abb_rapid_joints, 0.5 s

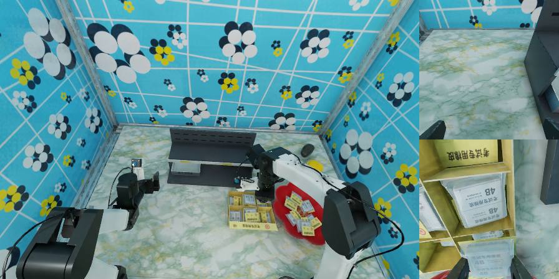R joints 26 109 84 -67 6 -55, 317 -175 72, 0 -12 -99, 99 -16 2, 38. L joints -1 89 22 43 -2 -2, 388 304 82, 92 2 -40, 3 -100 1, 93. Camera -51 45 797, 67 0 -74, 3 -100 3
T_ROB_R: MoveAbsJ [25.7,108.9,83.5,-67.1,6.5,-54.6], vmax, fine, tool0;
T_ROB_R: g_MoveTo 38.2;
T_ROB_L: MoveAbsJ [-1.4,88.8,22.1,43.2,-2.2,-1.9], vmax, fine, tool0;
T_ROB_L: g_MoveTo 92.8;

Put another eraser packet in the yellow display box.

T_ROB_R: MoveAbsJ [25.3,108.3,81.6,-66.0,6.3,-55.6], vmax, fine, tool0;
T_ROB_R: g_MoveTo 48.4;
